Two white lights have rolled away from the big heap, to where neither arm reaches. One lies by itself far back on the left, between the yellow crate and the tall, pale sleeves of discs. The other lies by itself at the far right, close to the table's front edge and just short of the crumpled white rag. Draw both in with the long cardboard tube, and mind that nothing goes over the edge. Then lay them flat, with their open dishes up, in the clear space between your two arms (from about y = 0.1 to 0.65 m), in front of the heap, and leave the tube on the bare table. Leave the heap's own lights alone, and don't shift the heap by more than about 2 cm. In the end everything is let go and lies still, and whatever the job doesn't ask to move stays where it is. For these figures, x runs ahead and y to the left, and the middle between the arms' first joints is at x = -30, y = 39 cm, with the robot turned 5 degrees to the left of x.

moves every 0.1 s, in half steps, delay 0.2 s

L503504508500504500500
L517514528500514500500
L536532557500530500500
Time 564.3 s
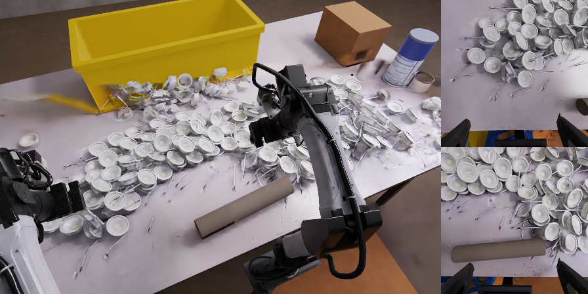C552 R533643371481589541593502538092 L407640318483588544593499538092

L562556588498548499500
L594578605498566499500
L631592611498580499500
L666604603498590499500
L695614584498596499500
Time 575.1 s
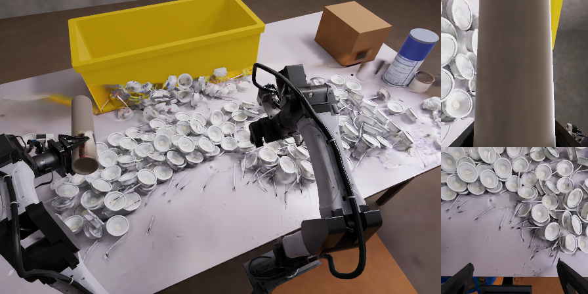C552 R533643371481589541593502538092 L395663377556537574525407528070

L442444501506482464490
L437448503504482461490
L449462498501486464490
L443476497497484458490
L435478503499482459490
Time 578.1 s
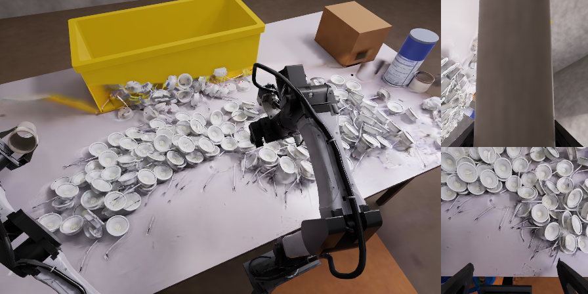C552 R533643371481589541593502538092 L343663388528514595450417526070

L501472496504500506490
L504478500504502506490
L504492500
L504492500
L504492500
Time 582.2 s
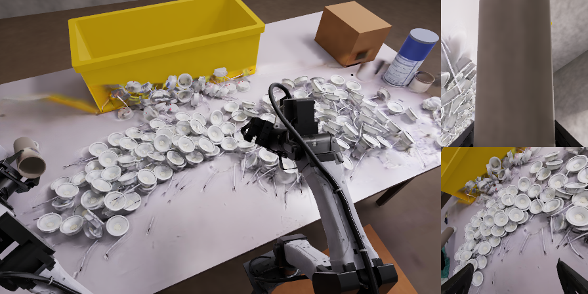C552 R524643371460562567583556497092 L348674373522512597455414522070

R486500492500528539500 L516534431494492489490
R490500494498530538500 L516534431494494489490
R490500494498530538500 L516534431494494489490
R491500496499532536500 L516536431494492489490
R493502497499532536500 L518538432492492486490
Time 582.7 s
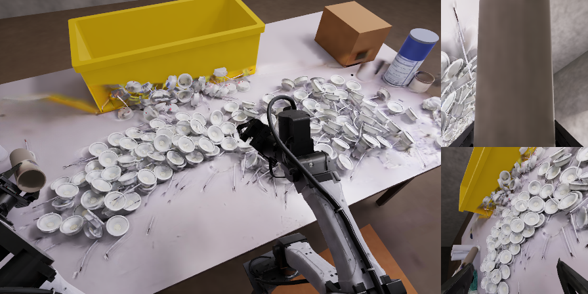C552 R519642370456550575566574489092 L353673361519513597454414521070

R496504499499534536500 L518538432492492486490
R498504499501534537500 L519538434492494486490
R500504500501534537500 L519538434494494487490
R502502501501536537500 L518536443495494490490
R504502501501536537500 L519532452497496490490
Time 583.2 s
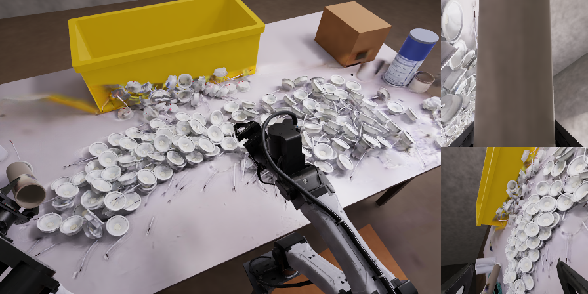C552 R515642369458539582546587482092 L357674348515514598451415520070

R504502501501536537500 L517516462498498495490
R506502502501536537500 L516506465
R506500500501538537500 L513484473501498498490
R508500501503538537500 L512470481
R510498502505538536500 L512462485503502499490
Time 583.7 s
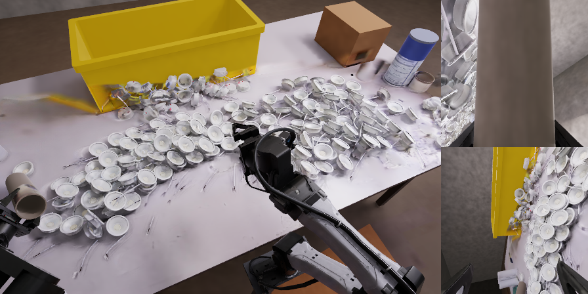C552 R512642369465529589523595478092 L360674341512515598450416519070

R510502502503538536500 L511460487501502498490
R514504503501530524500 L511454487498504506490
R518504503501522515500 L511440489497506518490
R516506504500514506500 L500450494500506523490
R506504500499508504500 L498448495503508531490
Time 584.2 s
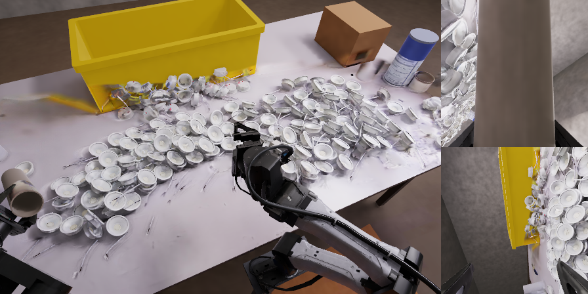C552 R511640368476519595498598480092 L365663338513516598450416520070

R503504499 L500458494500508528490
R500504500 L500464494499508525490
L495470496501508524490
L493472497501506524490
L493480495502506518490
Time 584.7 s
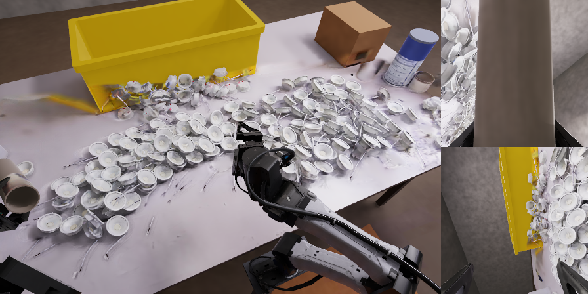C552 R512641369480519596495598480092 L367653337516519597463410524070

L493482495501504515490
L493482495501504515490
L493482495501504513490
L491484496501504513490
L489484496500502511490
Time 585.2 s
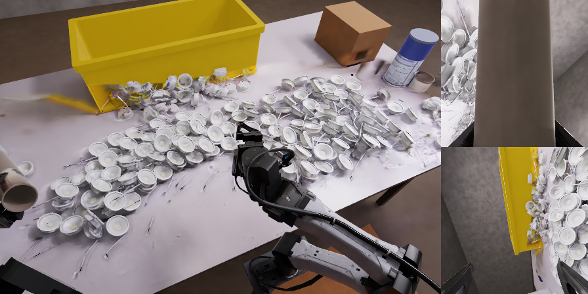C552 R512641369480519596495598480092 L369648337517521596472407526070

L489488496501502509490
L488496498500500506490
L488502498
L486504497
L488504498
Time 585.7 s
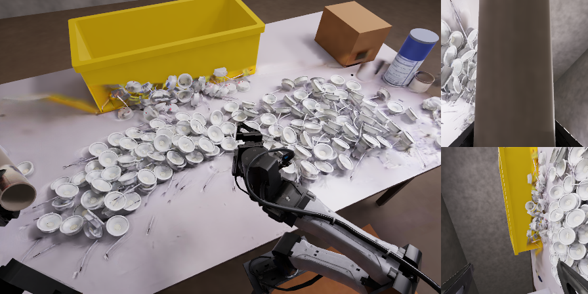C552 R512641369480519596495598479092 L369645336518522596479406526070

L488504498
L488506498
L490508498
L491510501
L493512502
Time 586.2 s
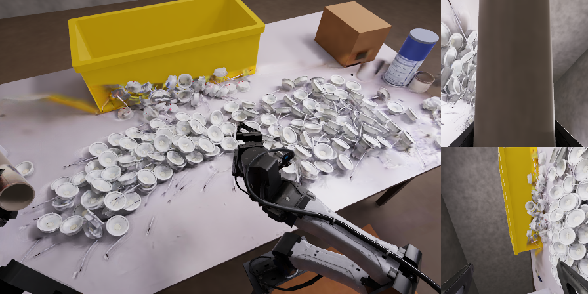C552 R512641369480519596495598479092 L368644336517522596480405526070

L495512502
L497510501
L499506502
hold
hold
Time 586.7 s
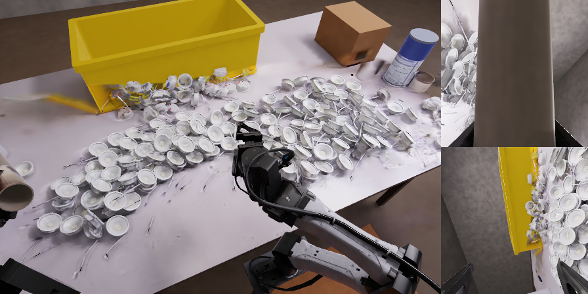C552 R512641369480519596495598479092 L367645336517523596479406526070

L487514523500500489490
L471526547502498479490
L471530553502498473490
L477534560497498463490
L481532559496496460490
L479530559497496463490
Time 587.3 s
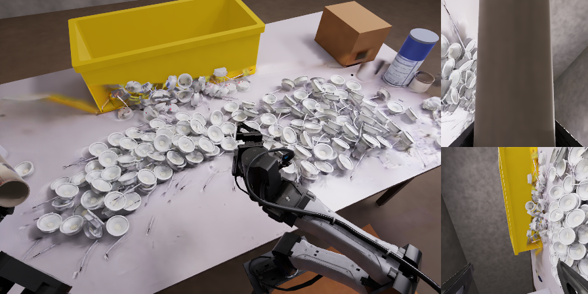C552 R512641369480519596495598479092 L361648340516520597477405523070

L489518541496496471490
L491512535497496475490
L489506534498498482490
L488506536499498485490
L491510533499498485490
